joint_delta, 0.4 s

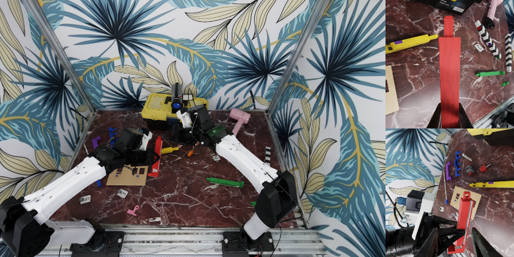R joints 34 92 85 -30 -31 41, 330 22 281, 26 81 -53, 27 -59 -76, 39. L joints -33 76 63 -38 10 -33, 283 82 198, 41 -49 -77, -19 -87 45, 18. Camera -109 -63 898, 62 -1 -79, 0 -100 2

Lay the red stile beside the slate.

R500500500500500500501 L449580498449418447485
